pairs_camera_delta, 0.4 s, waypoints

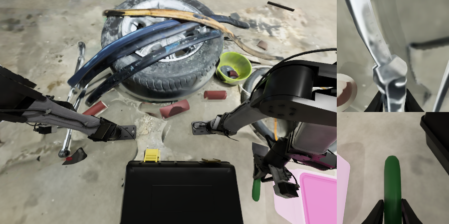R 380 277 456, -21 89 40, -94 -29 16, 27. L -486 11 552, 7 37 93, -99 -11 11, 30. Camera 568, 4 -30 -95

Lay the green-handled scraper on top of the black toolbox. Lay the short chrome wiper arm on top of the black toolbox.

R: position x=-1 y=+0 z=-2 rotation rx=-0.9 ry=+0.2 rz=+0.4 grip=-27 | L: position x=-6 y=+74 z=-33 rotation rx=-26.0 ry=-3.8 rz=+3.2 grip=-30
